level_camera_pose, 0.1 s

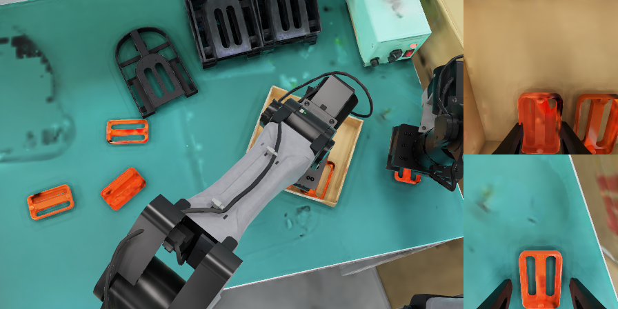R 297 799 246, 3 99 16, 97 1 -22, 62. L 90 800 235, 4 99 13, 93 2 -37, 40. Camera 822, 0 95 30, 100 0 0
R574700311503599516597501478062 L523700309504599513593502463040

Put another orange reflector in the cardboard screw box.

R574701311503599515598501478062 L523700309505599515594501465029
